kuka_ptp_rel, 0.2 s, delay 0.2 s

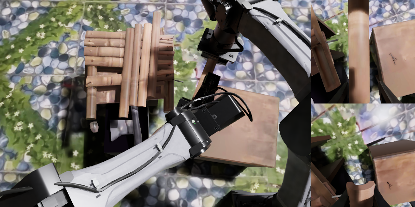R joints 20 128 115 -73 5 45, 426 -134 354, 7 -6 -100, -42 -91 2, 26. L joints -59 106 75 -32 -17 -32, 268 -69 352, 47 -20 -86, -41 -91 -1, 47. Camera 120 51 943, 28 -2 -96, -2 -100 1

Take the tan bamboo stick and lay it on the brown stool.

R: PTP_REL {A1 -0.54, A2 0.34, A3 -2.00, A4 2.46, A5 -0.05, A6 -0.65}
R: GRIP(0.5)
L: PTP_REL {A1 -0.69, A2 -2.23, A3 0.23, A4 -2.61, A5 -0.29, A6 -0.67}
L: GRIP(48.1)
